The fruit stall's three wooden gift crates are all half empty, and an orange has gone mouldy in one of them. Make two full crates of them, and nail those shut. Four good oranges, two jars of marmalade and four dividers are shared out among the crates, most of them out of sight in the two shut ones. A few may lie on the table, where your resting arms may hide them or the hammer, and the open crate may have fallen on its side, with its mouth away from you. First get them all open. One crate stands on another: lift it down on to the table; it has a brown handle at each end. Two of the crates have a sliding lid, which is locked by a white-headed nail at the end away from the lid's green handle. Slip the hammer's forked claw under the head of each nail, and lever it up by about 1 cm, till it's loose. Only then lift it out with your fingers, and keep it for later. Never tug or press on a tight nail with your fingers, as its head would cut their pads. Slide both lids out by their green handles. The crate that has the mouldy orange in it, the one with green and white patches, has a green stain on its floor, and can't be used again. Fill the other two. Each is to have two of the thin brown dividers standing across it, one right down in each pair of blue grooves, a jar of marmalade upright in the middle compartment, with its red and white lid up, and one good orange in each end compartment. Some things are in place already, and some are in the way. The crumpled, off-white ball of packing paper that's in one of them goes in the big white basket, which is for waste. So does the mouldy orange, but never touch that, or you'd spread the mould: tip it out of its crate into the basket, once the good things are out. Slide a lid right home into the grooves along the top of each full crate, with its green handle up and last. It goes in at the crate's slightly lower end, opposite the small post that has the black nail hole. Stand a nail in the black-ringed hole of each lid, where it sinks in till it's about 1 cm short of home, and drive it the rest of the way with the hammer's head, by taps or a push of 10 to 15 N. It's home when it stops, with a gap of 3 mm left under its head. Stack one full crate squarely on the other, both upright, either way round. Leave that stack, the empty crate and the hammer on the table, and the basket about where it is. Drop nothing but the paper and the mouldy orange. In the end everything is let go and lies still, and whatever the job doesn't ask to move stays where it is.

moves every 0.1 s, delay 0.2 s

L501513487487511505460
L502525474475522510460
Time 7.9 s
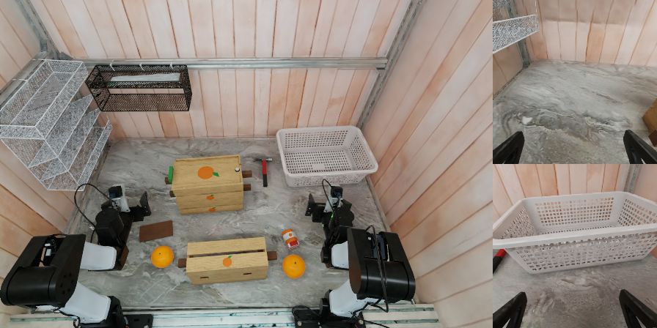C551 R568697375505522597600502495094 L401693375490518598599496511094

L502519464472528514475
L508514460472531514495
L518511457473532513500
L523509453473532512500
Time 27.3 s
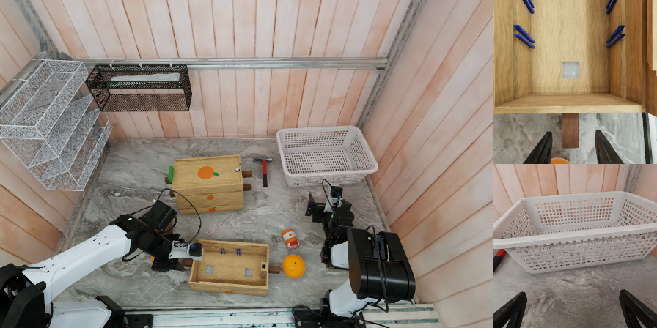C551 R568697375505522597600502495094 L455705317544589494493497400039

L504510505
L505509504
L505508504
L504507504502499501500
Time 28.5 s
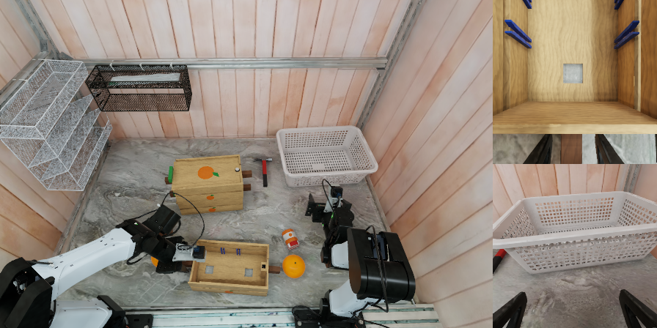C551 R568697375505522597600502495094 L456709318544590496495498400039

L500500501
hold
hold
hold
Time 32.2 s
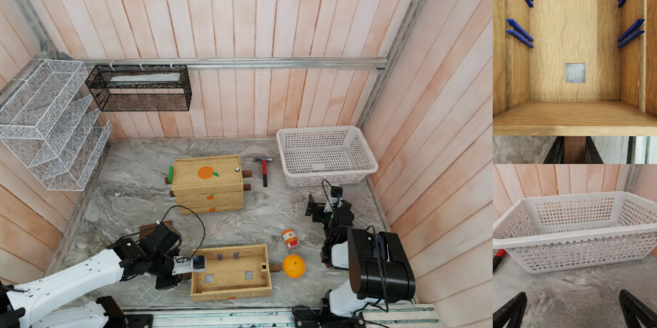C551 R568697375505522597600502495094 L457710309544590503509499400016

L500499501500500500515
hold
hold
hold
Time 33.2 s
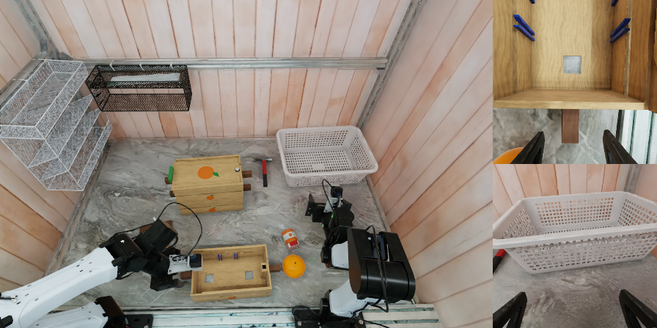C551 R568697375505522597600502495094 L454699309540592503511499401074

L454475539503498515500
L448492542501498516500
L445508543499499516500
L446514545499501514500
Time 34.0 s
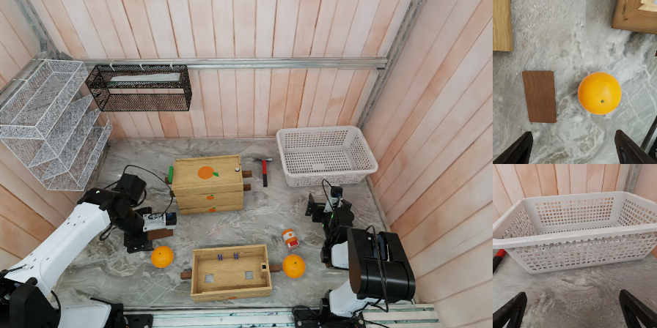C551 R568697375505522597600502495094 L425695336515599508524504403077

L469536535497501509500
L478534527498501508500
L487524518499501506500
L491518512499501504500
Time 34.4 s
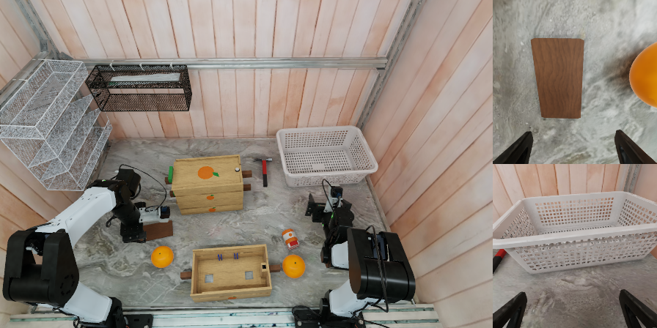C551 R568697375505522597600502495094 L414708346506600501525499403077

L494510508
L495506505
L496503503
L497502502
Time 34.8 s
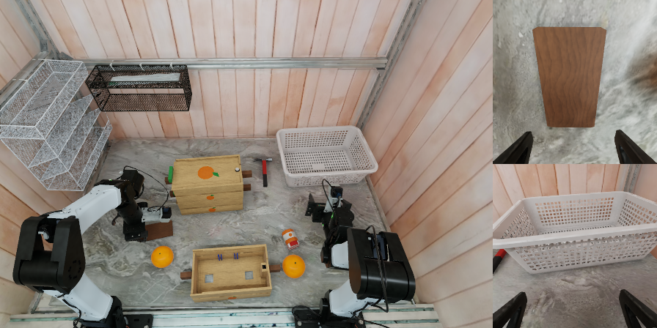C551 R568697375505522597600502495094 L413712348503600501525500403077

L497502502
L497502501
L498501501
hold
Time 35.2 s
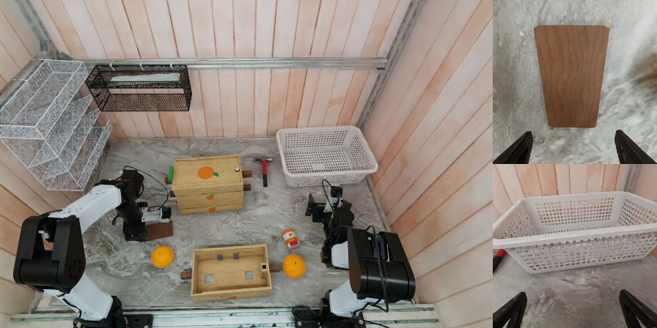C551 R568697375505522597600502495094 L412713348503600500525500403077

hold
hold
hold
hold
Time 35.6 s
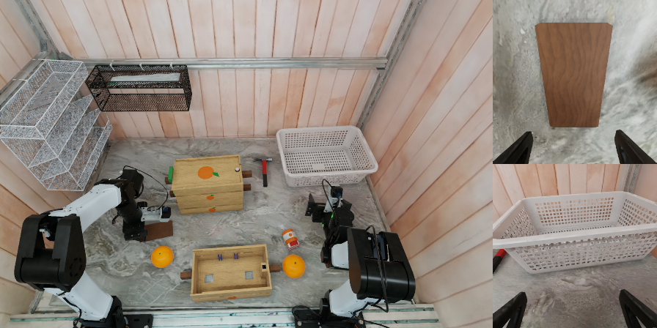C551 R568697375505522597600502495094 L412712349502600501525500403077

hold
L499504501
L498507502500500501500
L498511502
L498512502
L499511500
L499512497
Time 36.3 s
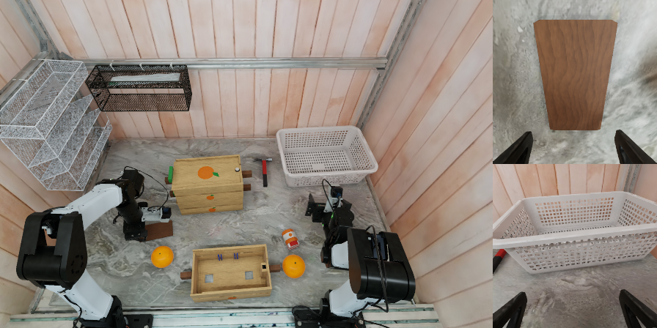C551 R568697375505522597600502495094 L412714350502600500525500403077

L500513496
L500514496
L500513496
L500511496
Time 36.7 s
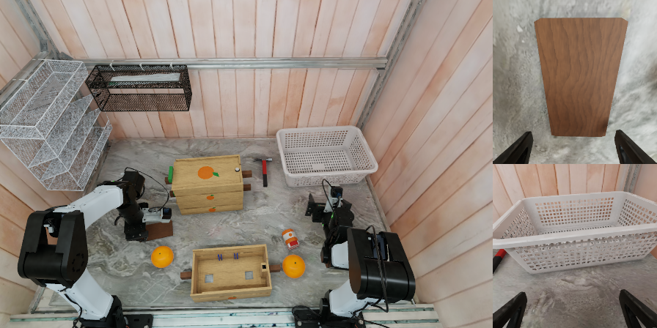C551 R568697375505522597600502495094 L411717350502600501525500403077

L500510496
L500508496
L500507496
L500506495
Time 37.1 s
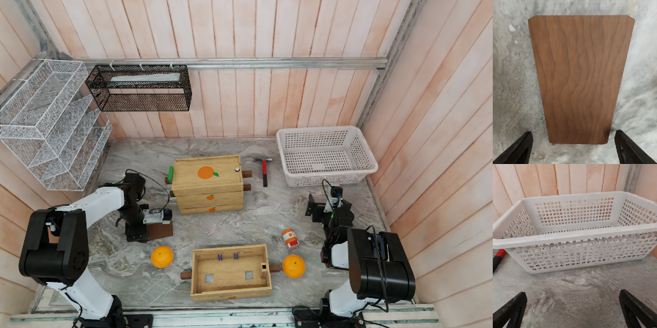C551 R568697375505522597600502495094 L411718350502600501525501403077

L500506495
L500506495
L500506495
L500504496
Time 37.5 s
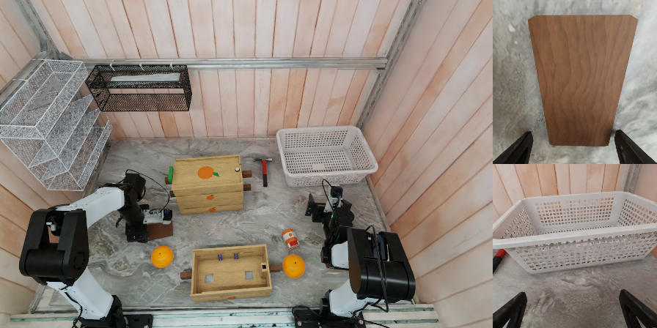C551 R568697375505522597600502495094 L411719350502600501525501403077

L500502498
hold
hold
hold
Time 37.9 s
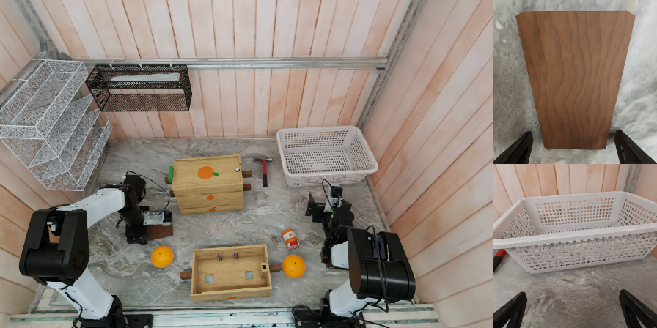C551 R568697375505522597600502495094 L411720349502600501525500403077

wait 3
L500501499499500500495
L500501499499500500495
L500501500499500500490
L499501501500500500490
L499501501500500500490
L500501501500500500490
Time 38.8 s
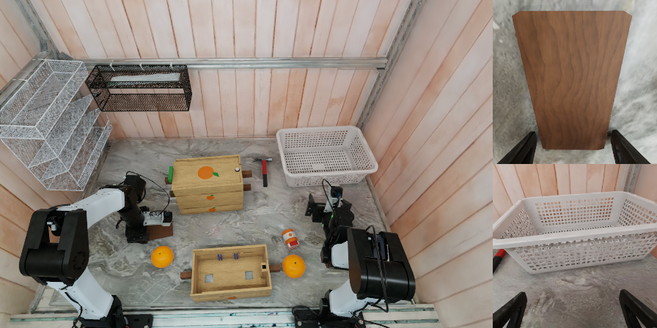C551 R568697375505522597600502495094 L412720349502600500524500403065

L500501501500500500490
L499501501500500500490
L499501501500500500495
L499501501500500500495
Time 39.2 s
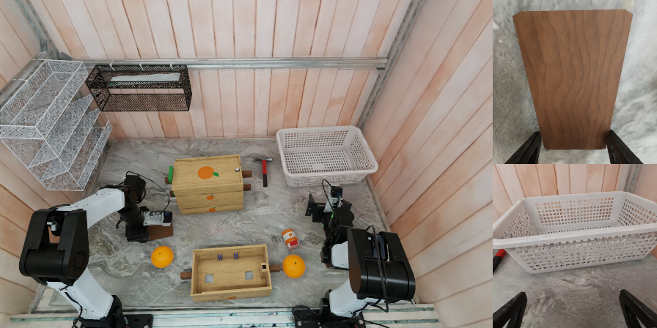C551 R568697375505522597600502495094 L412720349502600500524500403061

L500501501500500500495
L500501501500500500505
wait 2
R483501483483496502460 L500491500
R467501467466491505460 L500481498
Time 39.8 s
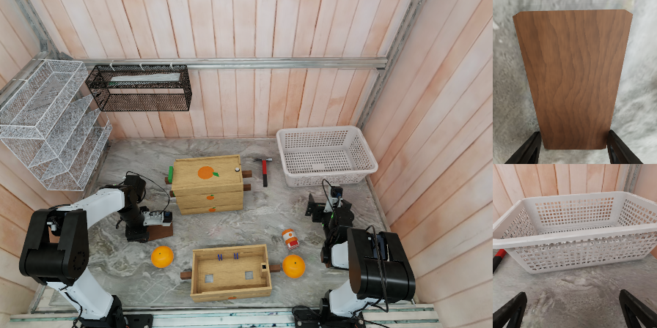C551 R568697375505522597600502495094 L412720349502600500524500403061

R455479461464489504460 L507469497504502499500
R451476458462488503469 L514458497508504498500
R447488451455488501479 L526450496516508496500
R447486444454488499493 L536450492519511495500
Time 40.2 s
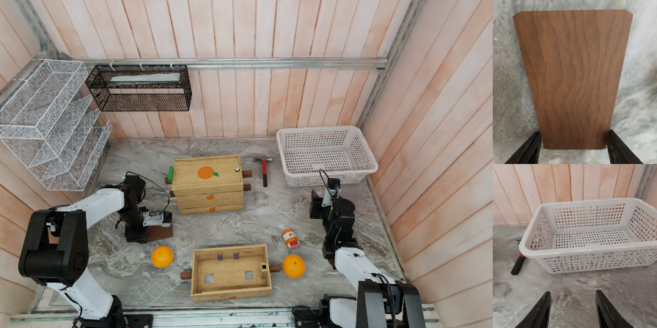C551 R558682372494533594600504505031 L412717348502600501524501403061

R449479442456489496500 L543456487519512494500
R454479440458490493500 L545461488520512493500
R460487442458490489500 L547465493521511492500
R463492444459490486500 L549465496522510491500
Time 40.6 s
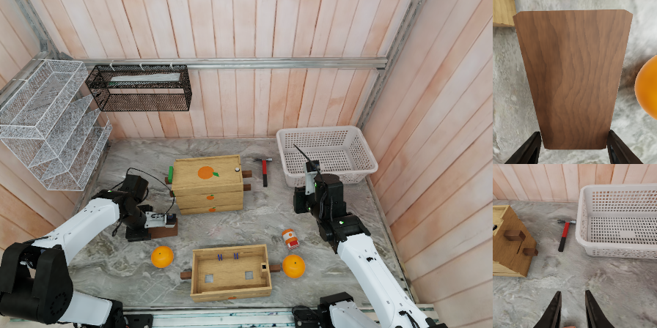C551 R536665361477559577597507523024 L423704344506598519510519402061

R466493448461489483500 L551465500523510491500
R469491452465488482500 L551465503524510490500
R476499460468488480500 L552466505524510490500
R482505467471488479500 L553465507525510489500
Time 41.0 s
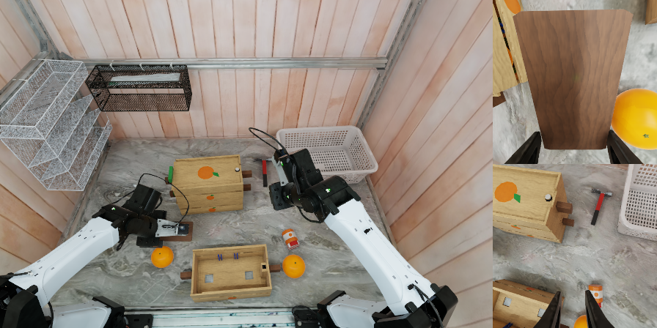C551 R518656350474583550592507538024 L438697340517592536496537407061

R493515473475490481500 L555464509525510487500
R500518477479491483500 L556463510526511486500
R507517480484493486500 L557461512527511484500
R506512484488494490500 L559459512528512483500
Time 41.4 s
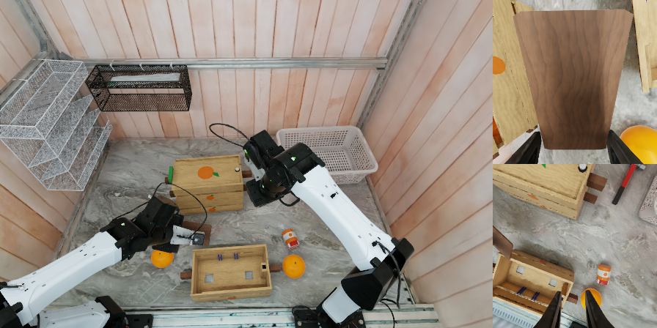C551 R510657346484595527588501547024 L454693340529582549484554417061

R506507487492495493500 L560457514528513482500
R505504490494497495500 L562455515529515481500
R504501491496497497500 L563456515529516481500
R503501492496498498500 L563455514530517480500
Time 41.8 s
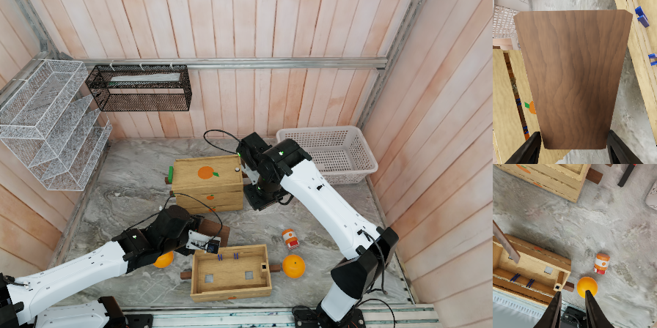C551 R511660344490598520587499550024 L470689341546567558480572433061

R503501492496498498500 L561453515530518479500
R503501492496498498500 L558450516530518478500
R502501494497499498500 L553449515529519477500
R501501496 L549449513529519477500
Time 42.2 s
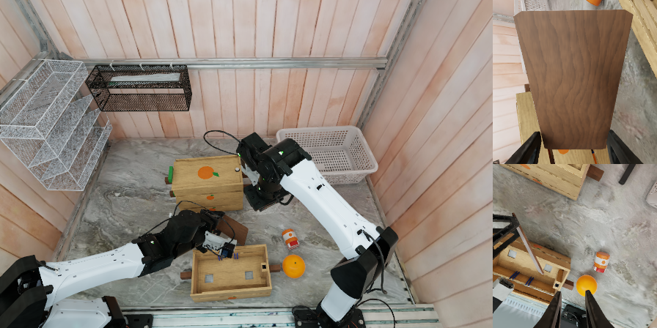C551 R511660343491598518586499551024 L485688345561549562478586454061

R501501497 L542448512527518478500
L535448512526517478500
L527449514524515479500
L523450515523514480500
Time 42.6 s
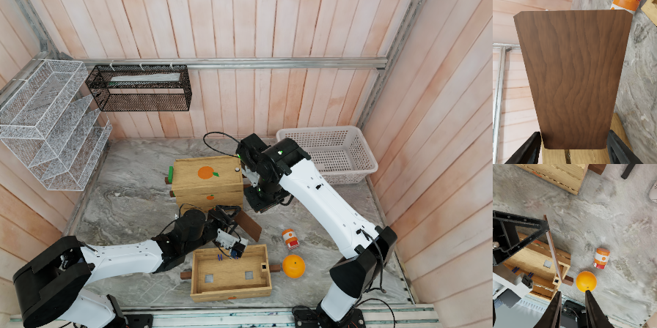C551 R512660342492598516586499551024 L497685350575530558483595474061

L519452512520512483500
L517451510518511484500
L515451507516509485500
L512456506513507487500
